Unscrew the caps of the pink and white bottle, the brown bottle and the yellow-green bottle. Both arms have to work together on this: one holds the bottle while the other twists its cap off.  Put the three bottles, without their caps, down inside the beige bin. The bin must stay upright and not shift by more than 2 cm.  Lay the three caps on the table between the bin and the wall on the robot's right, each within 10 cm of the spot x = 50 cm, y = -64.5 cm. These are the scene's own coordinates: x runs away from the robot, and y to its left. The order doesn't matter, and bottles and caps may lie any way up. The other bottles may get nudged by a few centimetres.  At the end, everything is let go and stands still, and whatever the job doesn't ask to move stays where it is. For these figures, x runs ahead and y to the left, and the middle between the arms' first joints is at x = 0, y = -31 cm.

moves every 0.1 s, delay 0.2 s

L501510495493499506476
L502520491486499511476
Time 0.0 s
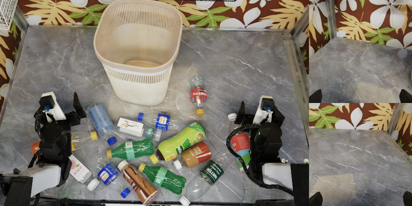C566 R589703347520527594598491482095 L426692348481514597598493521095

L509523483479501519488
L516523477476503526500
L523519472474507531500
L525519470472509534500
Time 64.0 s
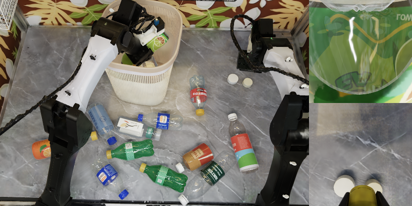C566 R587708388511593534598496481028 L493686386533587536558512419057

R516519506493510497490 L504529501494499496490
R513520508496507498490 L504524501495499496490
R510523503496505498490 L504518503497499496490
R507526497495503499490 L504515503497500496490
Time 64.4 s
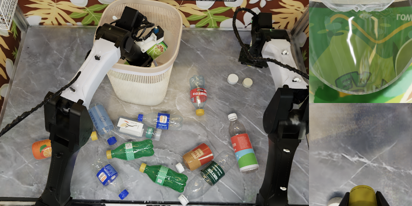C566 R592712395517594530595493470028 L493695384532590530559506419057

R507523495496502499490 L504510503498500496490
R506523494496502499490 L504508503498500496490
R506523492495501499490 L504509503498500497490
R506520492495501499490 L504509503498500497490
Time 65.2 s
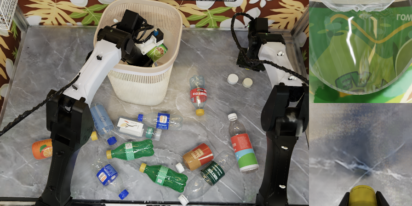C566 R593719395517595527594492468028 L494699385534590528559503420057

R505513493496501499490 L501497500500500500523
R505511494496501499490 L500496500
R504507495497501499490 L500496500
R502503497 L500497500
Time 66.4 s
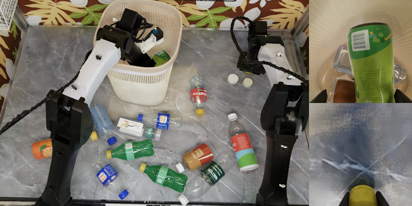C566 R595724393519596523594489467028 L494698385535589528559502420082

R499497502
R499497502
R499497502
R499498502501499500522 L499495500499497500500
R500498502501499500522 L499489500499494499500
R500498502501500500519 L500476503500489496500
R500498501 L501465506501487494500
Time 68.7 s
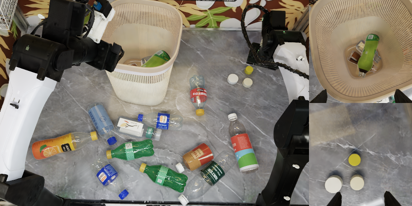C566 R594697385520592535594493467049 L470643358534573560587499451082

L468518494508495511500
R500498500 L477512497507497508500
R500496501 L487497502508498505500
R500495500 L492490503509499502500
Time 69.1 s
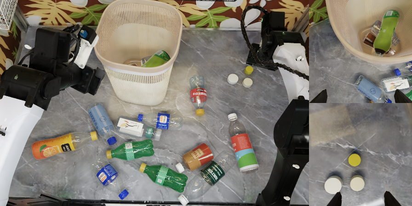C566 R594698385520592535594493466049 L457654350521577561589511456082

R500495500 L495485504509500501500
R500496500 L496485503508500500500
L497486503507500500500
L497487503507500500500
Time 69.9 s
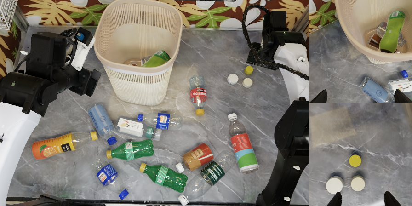C566 R594696386519591537594494466049 L455653350519573566589516457082

L500503500
L500502500
hold
hold
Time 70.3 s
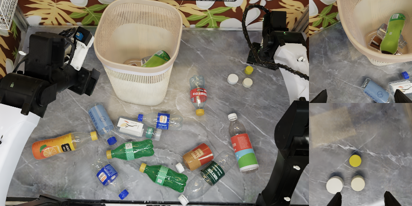C566 R594696386519591537594494466049 L455652351519572567589516457082

hold
hold
hold
hold
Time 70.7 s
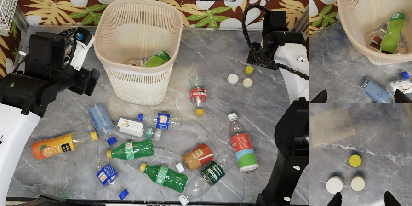C566 R594696386519591537594494466049 L455652351519572567589516457082

hold
hold
hold
hold
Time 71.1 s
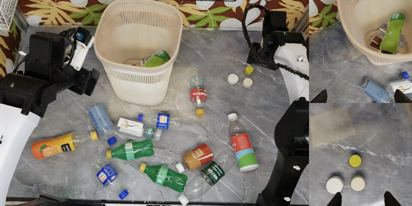C566 R594696386519591537594494466049 L455652351519572567589516457082

hold
hold
hold
hold
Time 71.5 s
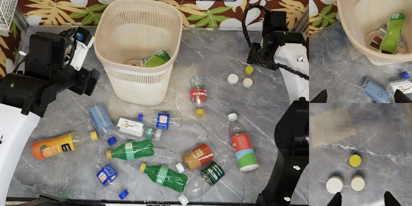C566 R594696386519591537594494466049 L455652351519572567589516457082

done
